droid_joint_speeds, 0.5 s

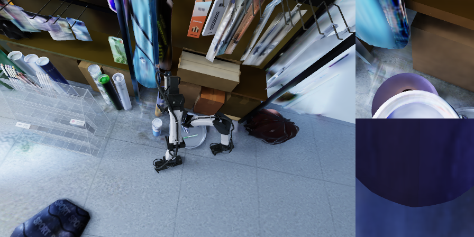R joints 52 115 69 44 21 0, 404 187 227, 86 51 -3, 51 -86 1, 66. L joints -9 101 145 -89 -2 -2, 371 177 431, 71 -7 -71, -10 -100 0, 65. Camera -112 366 1193, 35 -24 -91, -29 -95 14

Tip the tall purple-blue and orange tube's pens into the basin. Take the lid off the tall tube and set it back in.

[0.00, -0.01, 0.00, 0.01, 0.00, -0.01, 0.51, 0.00, -0.02, -0.12, 0.09, 0.00, 0.00, 0.34]
